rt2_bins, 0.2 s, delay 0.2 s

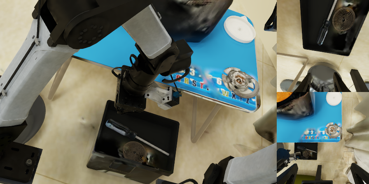R 276 -274 580, 45 0 -89, -1 -100 0, 95. L 226 -24 259, 11 4 -99, -99 -8 -11, 41. Camera -297 109 988, 61 -18 -77, 12 -94 31

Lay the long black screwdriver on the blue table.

0 128 128 128 128 128 128 0 128 124 113 129 127 114 142
